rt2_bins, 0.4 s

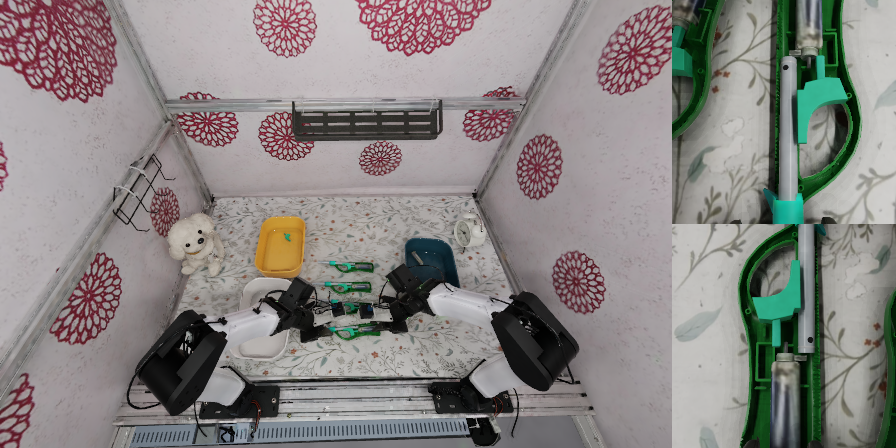R 186 -67 31, -8 57 -82, 99 12 -1, 22. L 185 74 23, 6 -61 -79, -99 -11 1, 34. Camera -121 56 880, 64 -1 -77, -2 -100 0

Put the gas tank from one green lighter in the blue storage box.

0 128 128 121 128 128 128 195 127 128 128 128 128 128 160
